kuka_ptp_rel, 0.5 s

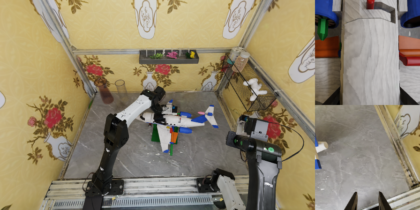R joints -20 43 63 -76 0 0, 162 -363 252, 54 -19 -82, -34 -94 -1, 30. L joints -36 130 123 -71 27 60, 352 -43 148, -10 -48 -87, -99 16 2, 68. Camera -109 17 849, 64 -1 -77, -2 -100 0

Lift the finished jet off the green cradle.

R: GRIP(30.5)
L: PTP_REL {A1 0.10, A2 -0.35, A3 -0.79, A4 0.55, A5 -0.18, A6 -0.30}
L: GRIP(27.6)
